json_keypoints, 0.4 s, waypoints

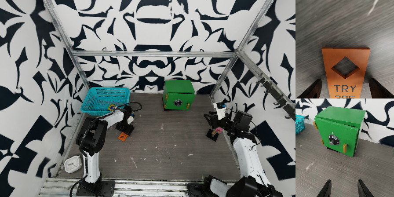R 359 -337 249, 81 38 -44, 42 -91 -2, 42. L 343 189 14, -1 0 -100, -44 -90 0, 76. Camera -60 27 873, 65 0 -76, 2 -100 1
{"right": {"points": [261.2, -383.0, 301.6, 345.9, -309.0, 249.4, 371.8, -365.5, 248.3]}, "left": {"points": [344.3, 188.8, 134.4, 322.3, 146.1, 14.4, 364.2, 232.3, 14.4]}}

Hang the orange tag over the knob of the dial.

{"right": {"points": [261.6, -382.4, 304.9, 346.1, -307.8, 253.3, 372.5, -364.3, 252.4]}, "left": {"points": [344.5, 188.9, 134.4, 322.6, 146.0, 14.5, 364.3, 232.3, 14.3]}}
